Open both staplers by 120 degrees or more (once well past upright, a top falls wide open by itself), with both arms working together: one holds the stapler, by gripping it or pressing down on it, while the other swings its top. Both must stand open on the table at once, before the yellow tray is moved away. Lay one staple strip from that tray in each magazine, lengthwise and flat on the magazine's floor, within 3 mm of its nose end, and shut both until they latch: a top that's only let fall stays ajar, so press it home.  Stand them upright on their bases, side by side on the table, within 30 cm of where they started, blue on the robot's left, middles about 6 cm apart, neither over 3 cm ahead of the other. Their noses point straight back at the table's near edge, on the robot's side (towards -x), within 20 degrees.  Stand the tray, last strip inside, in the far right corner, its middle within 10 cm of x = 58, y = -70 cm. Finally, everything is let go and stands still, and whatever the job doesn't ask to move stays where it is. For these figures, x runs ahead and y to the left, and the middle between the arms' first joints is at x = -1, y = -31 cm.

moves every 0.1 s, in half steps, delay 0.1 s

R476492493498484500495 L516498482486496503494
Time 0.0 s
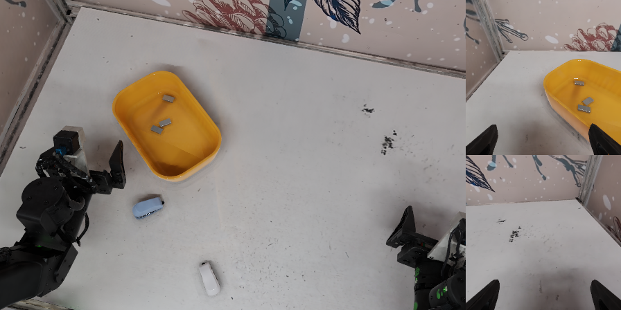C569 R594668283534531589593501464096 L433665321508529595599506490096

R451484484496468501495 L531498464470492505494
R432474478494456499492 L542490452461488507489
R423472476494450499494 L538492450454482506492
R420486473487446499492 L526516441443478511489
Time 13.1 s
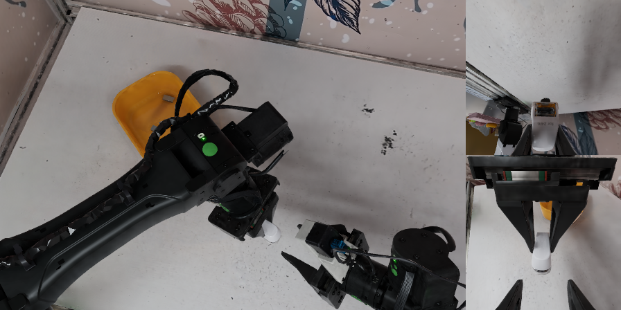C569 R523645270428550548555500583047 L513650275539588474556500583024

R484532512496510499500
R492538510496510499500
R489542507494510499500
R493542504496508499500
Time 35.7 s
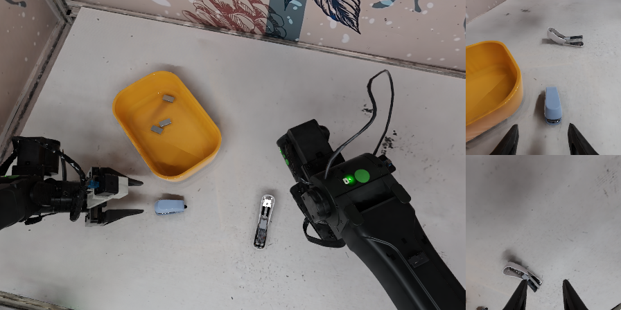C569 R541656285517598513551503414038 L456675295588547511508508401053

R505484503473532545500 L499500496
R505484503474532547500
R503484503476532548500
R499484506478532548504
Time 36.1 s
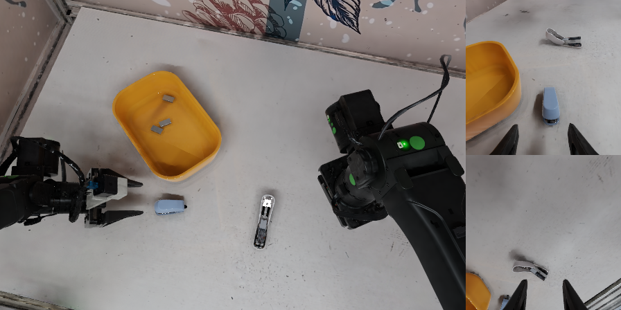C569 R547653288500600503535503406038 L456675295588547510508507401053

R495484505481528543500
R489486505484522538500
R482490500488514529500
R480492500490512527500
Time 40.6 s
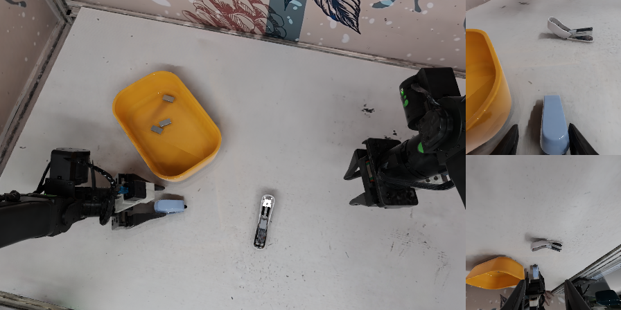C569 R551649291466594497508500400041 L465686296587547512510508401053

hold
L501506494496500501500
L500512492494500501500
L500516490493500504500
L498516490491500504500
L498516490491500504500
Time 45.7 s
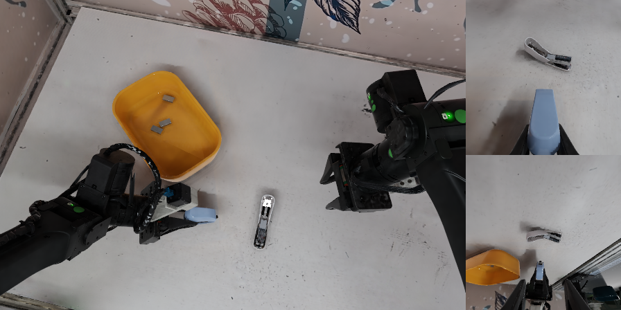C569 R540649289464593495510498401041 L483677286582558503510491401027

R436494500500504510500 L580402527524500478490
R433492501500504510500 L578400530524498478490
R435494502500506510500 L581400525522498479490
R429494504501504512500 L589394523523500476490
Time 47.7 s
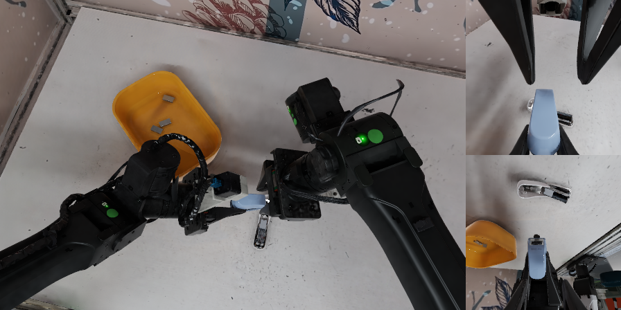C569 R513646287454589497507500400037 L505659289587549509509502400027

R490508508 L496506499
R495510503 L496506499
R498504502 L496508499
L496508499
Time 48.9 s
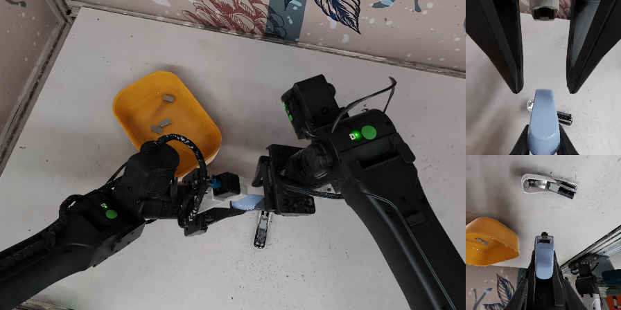C569 R511647288453588496507500400037 L505659288587549508509501400027

hold
R494512499
R487520499
R484526500
R484530500
R489534498
R494536499
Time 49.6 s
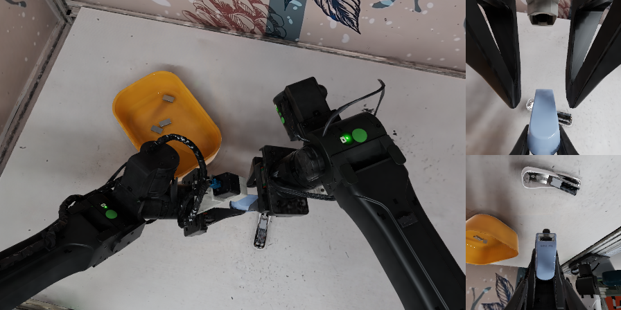C569 R508649288453588497508501400037 L505659288587549508509501400027

R496534499
R496534499
R496528501
R498524498
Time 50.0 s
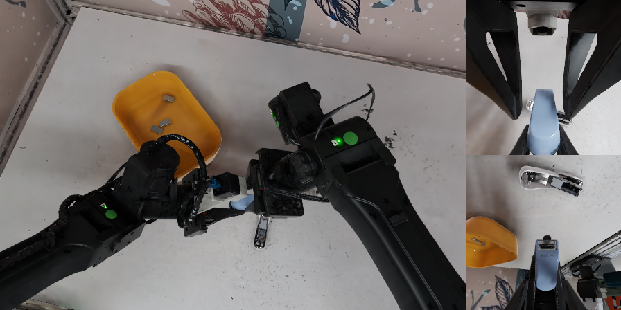C569 R507652288453588496508500400037 L505659288587549508509501400027

R500518500
R503518497
R503518497
R503518495
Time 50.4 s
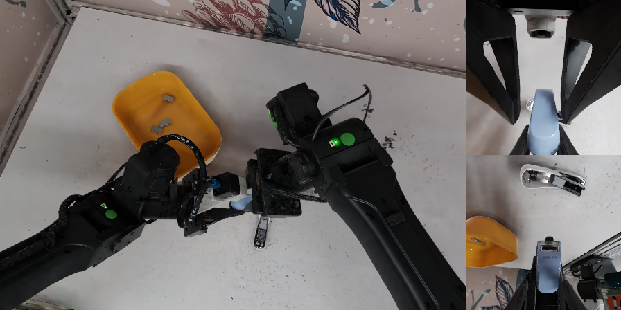C569 R507652289452588497508501400037 L505659288587549508509501400027

R503514497
R502508500
hold
hold
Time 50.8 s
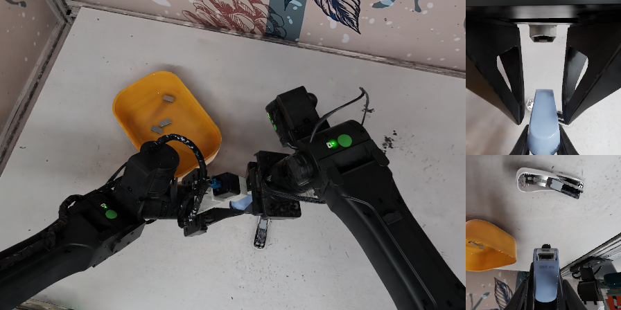C569 R507654288453588496507499400037 L505659288586549508509501400027

hold
hold
hold
hold
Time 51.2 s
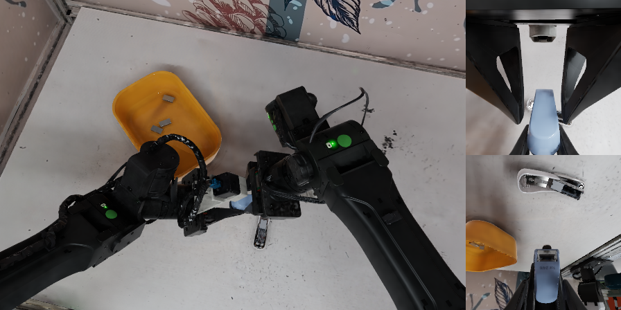C569 R507654288453588496507500400037 L505659288586550508509501400027

R502500498500500500495
R502500498500500500495
R500500498500500500495
R500496500502500502495
R500496502502500502495
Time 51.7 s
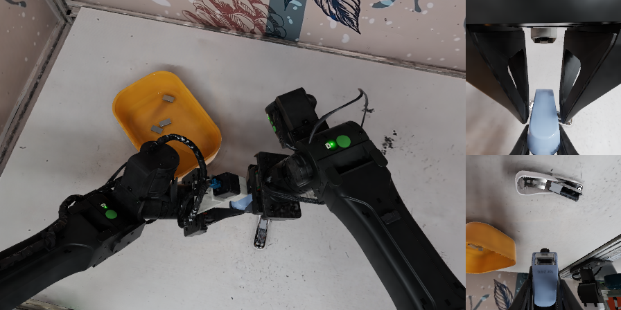C569 R507655288454588496507499400031 L505659288586550508509501400027

R500496502502500502495
R500492502502500502495
R500492500502500502495
R500492500502500500495
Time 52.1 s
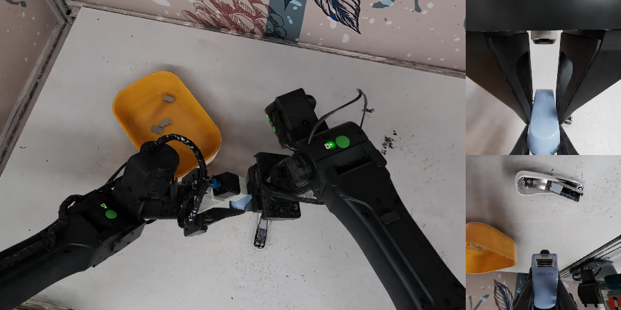C569 R507655288454588496507499400025 L505659288586550509509501400027

R500492500502500500495
R500492500502500500495
R500492500502500502508
R500494500
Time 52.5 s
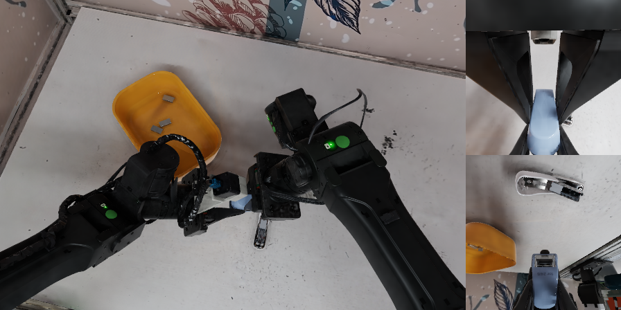C569 R507655288454588496507499400024 L505659288586550509510501400027

R504488501500500516500
R506482501499500533500
R508476498496498548500
R513468501496496556500 L500496502
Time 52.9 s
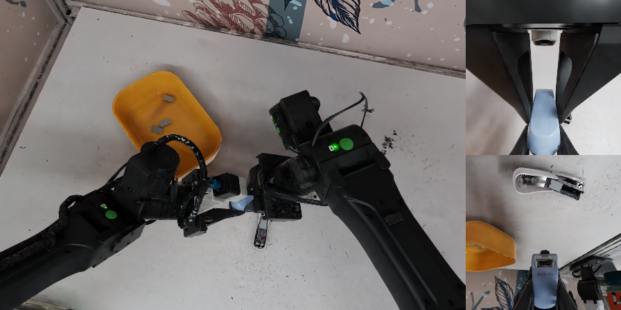C569 R507655288448585495507499400024 L505659288586550508509500400027

R517468502497496558500 L501498504
R521468503499496560500
R527472502499498560500
R531474503499498558500
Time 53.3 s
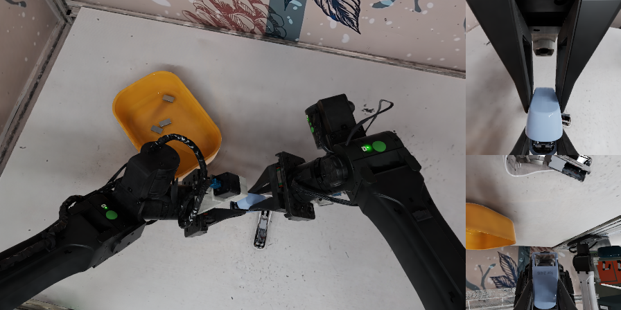C569 R509653288426567493508498400024 L505659288587549508509500400027

R536478504499500558500
R540484505497500558500
R542492505495500559500 L498504500
R543500507493500559500 L496506501
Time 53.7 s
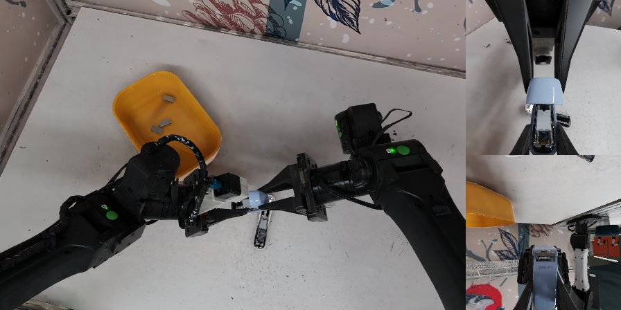C569 R513651288412546492509499400024 L505658288587548508509501400027

R532510507493500553500 L496508501
R524514505495500542500 L496506499
R519512504497502531500 L498504498
R519512504497504525500
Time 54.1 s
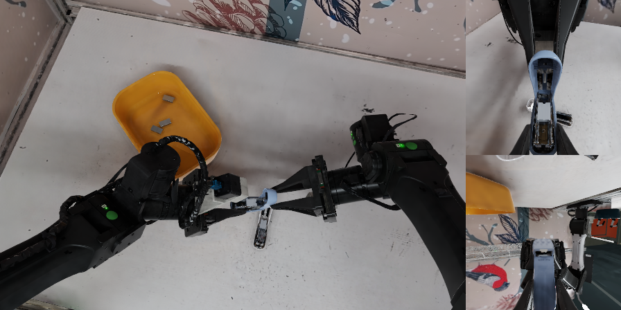C569 R517653288404527490510500401024 L505659288586550509509502400027

R522514505497504523500
R522516507495504522500
R522518507494504520500
R519512510495504515500 L502496502
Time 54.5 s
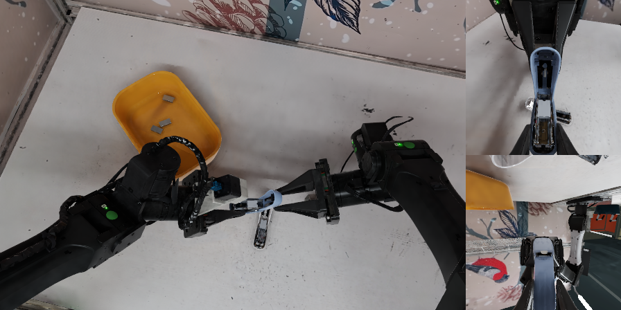C569 R519655288403521490511500401024 L504660287586551508508501400027

R515504511497506513500 L505492503
R513500511496506511500 L505492503
R511500512496506509500 L503492505
R511500512496506509500 L503492503
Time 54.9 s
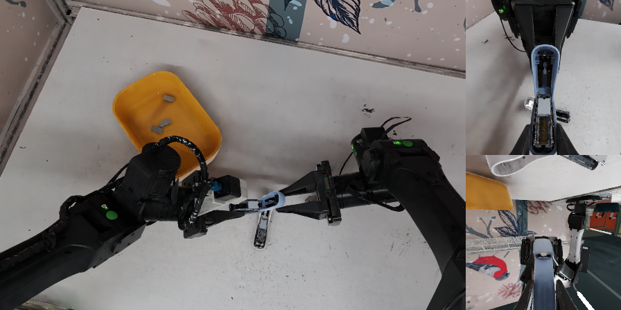C569 R520656288402519490511500401024 L505660287586551507508501400027

R511500512496506509500 L503494503
R508500510495504507500 L503494503
R506500509497504505500 L503496503
R506498507
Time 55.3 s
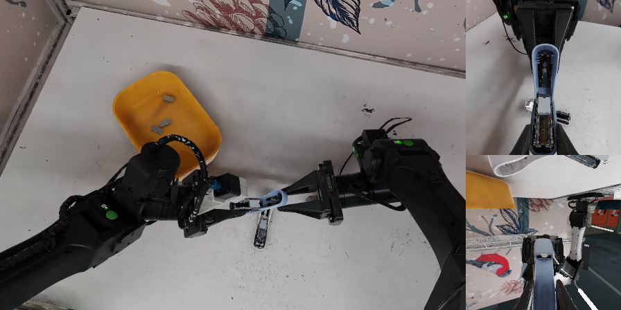C569 R521656288402516491509499400024 L505659288586550508509500400027

R503498503
hold
hold
hold
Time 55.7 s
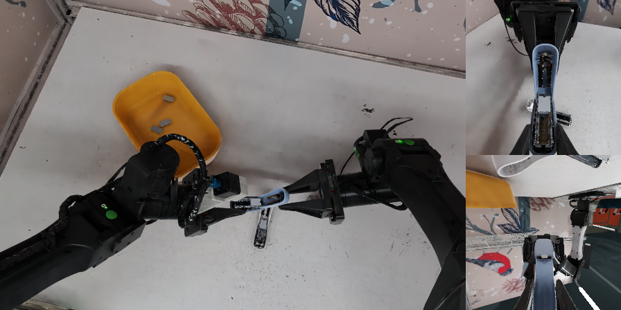C569 R521656289402516492508499400024 L505659288587549509510500400027

hold
hold
L499502496
L499504496
L499502496
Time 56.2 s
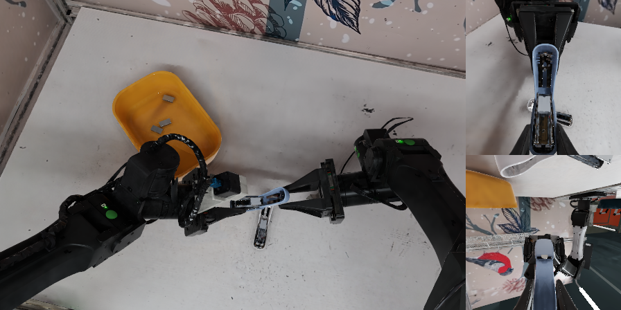C569 R521656289402516492508499400024 L505659288587549509510501400027

L499502496
R500500498498500500521 L499502496
R500500498498500500521 L499502496
R499500496498500500512
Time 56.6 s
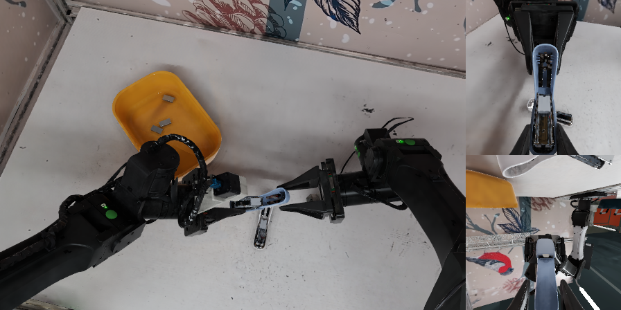C569 R521656290401515492508500400038 L505659288586550509509501400027

R497500495
R494500493
R494500493
R505484495501496485500
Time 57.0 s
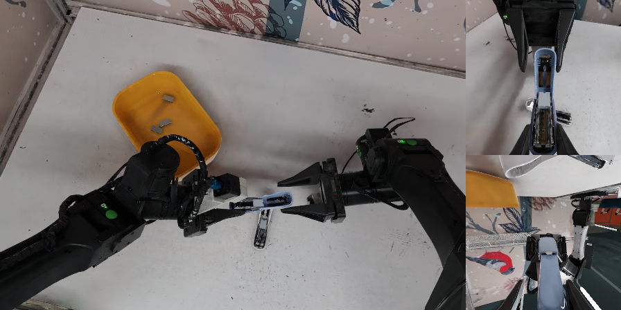C569 R522656290401515493507499400044 L505659288586550508508501400027

R514466497503496469500
R522452499506496454500
R529440500510498444500
R535448500509500441500
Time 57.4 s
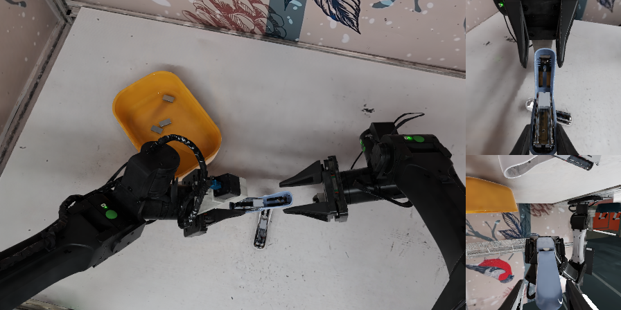C569 R523653290404526491508498400044 L505659288586550508509501400027

R541468499504502438500
R543490501502502438500 L502504498500484500490
R545502500504502436500 L499510496500468498490
R538504504512496442500 L496516493502456498490
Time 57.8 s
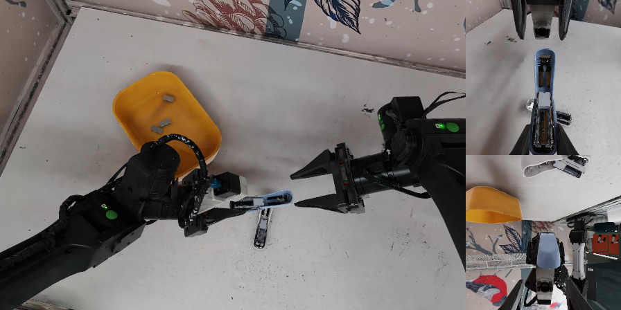C569 R527647291413549493508500400044 L505660288586550510511500401027

R528500508519492447500 L493512497502446498490
R514500517527484457500 L494502512505440497490
R497504523533478464500 L492496518507436494490
R486508530541472472500 L488500521507434494490
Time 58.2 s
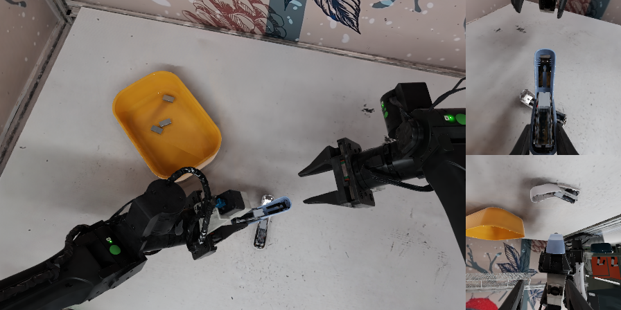C569 R530648292425566494512504401044 L505664283582552525530498405027

R482516539544468476500 L484502520505432495490
R479524546547464479500 L482502520505430495490
R478526556551464480500 L480502521505430495490
R476528559551462480500 L476504520505430495490
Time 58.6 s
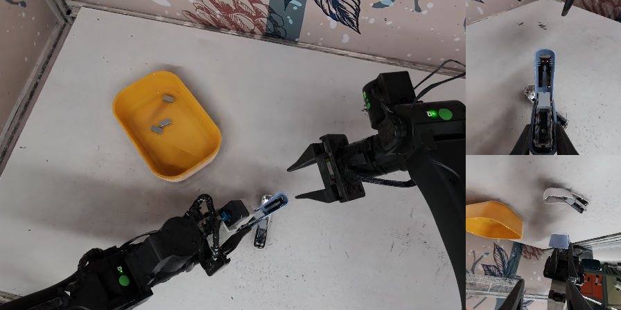C569 R526648295431572495526518405044 L506666281573552545553499415027

R474526559553462480500 L472512521505428495490
R473524563553462482500 L469520519504428499490
R473522561555462481500 L469522517504428499490
R474522565555464481500 L469514517504428499490
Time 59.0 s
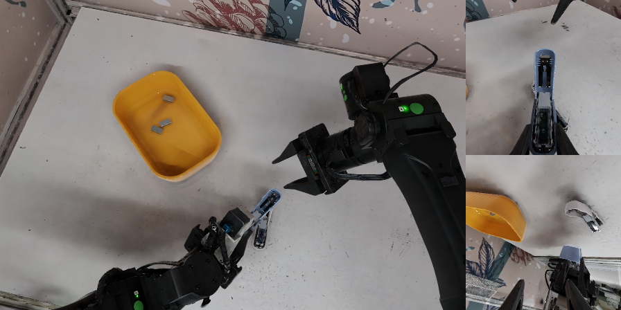C569 R521651300435576497543534416044 L506669279559552562573498432027

R472522566555464481500 L469510517506428499490
R470520568558464483500 L466514514505428503490
R469520571558464483500 L459520511505430505490
R469518573560464483500 L455530508506434509490
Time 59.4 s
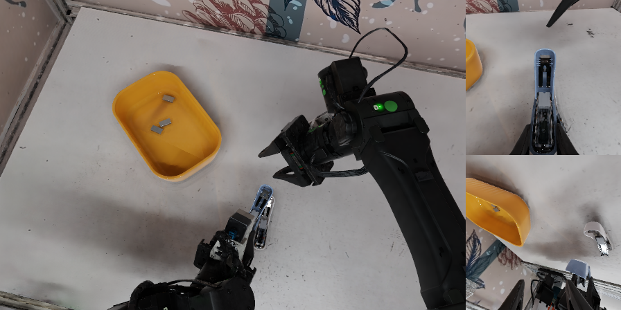C569 R516654305438579502558547433044 L507670278541551575589494455027

R468516575560464483500 L450536507507440511490
R466514575562464482500 L450556507509452512490
R464512578562466482500 L453566509509462514490
R464512578562466482500 L455572508511474514490
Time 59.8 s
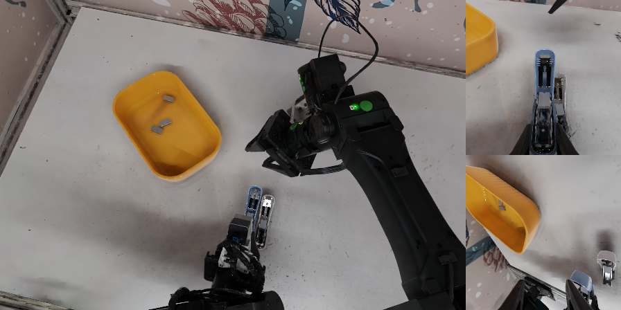C569 R510658312441581509571556457044 L505678278521554582597494479027

R463510580564466482500 L465568510513482511490
R463508582564468482496 L473550508514488507490
R461508583564468482500 L475540508514490507490
R460504585565468481500 L471522507512492510490
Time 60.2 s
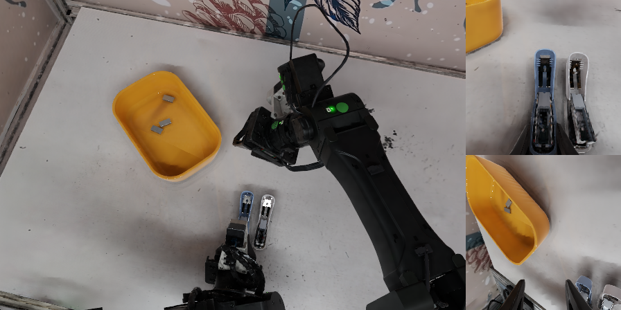C569 R505662318444581516579558481041 L505688278517554582598494483027

R460504585565470481500 L471510507513492511490
R460502585567470481500 L466510505511494514490
R458498585567470481500 L466512505512494516490
R457496590567472481500 L464512504510494516490
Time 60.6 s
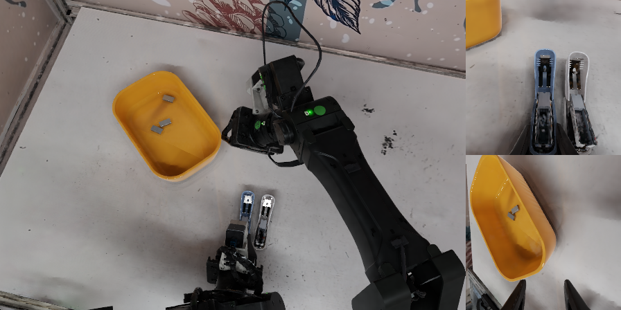C569 R500665323446581523583555503041 L505688278518553583598491484027

R455494590569472480500 L464512504510494518490
R454494588569474480500 L466510504510494516490
R454492588569474480500 L472508502507496515490
R456486588567478481500 L480506502505498511490
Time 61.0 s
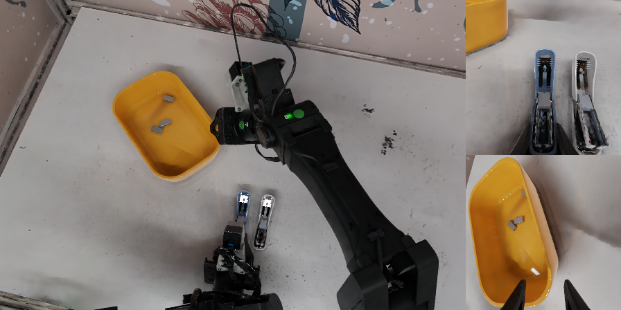C569 R493669331447578533584544530041 L503689279514550585599496486027

R459482583564480482500 L488506501500500508490
R466478575558484485500 L494504499
R475474563547490489500 L496504499
R478472558543494490500 L498504498
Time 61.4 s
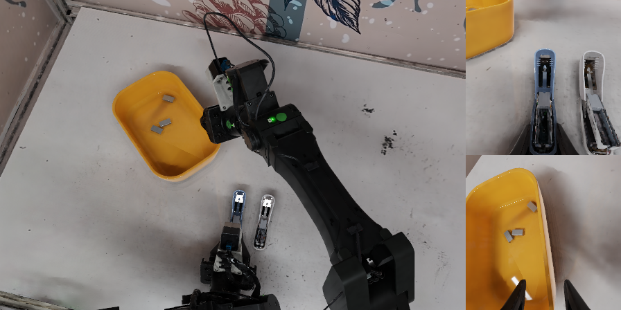C569 R489672336448576540583533545041 L501689279512549586599499486027

R480472556539496493500 L500504498
R478472556539496493500 L502504500
R475476553538496494500
R475476551538496494500 L502504498
